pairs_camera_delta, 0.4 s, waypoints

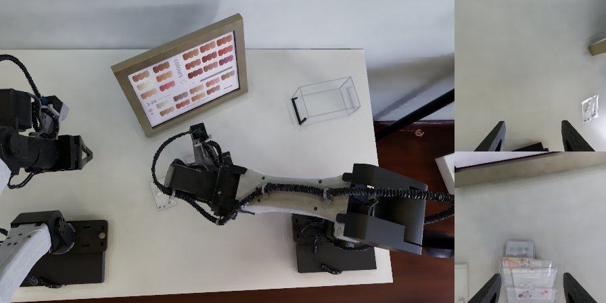R -52 31 832, -21 -26 94, 95 -29 14, 63. L -327 10 777, 21 7 97, 97 -9 -21, 58. Camera 867, 7 -21 -97

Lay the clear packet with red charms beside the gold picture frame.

R: position x=+4 y=+5 z=+13 rotation rx=-0.5 ry=+0.9 rz=-0.4 grip=+1 | L: position x=+2 y=-1 z=+2 rotation rx=-0.5 ry=+1.2 rz=+0.7
